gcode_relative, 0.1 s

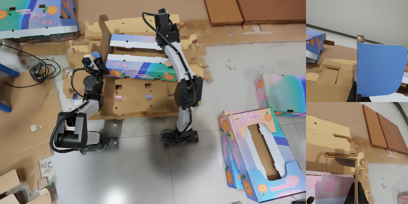R 527 -212 298, 74 -42 -53, -11 -85 52, 3. L 407 180 265, 99 -9 14, -13 -96 26, 3. Camera -151 -29 1017, 36 -6 -93, -8 -100 3

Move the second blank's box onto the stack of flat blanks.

T1 G91 G1 X-0.3 Y0.1 Z-2.0 A0.0 B0.0 C0.0 S0.0
T2 G91 G1 X0.2 Y0.0 Z-2.5 A0.0 B0.0 C0.0 S0.0
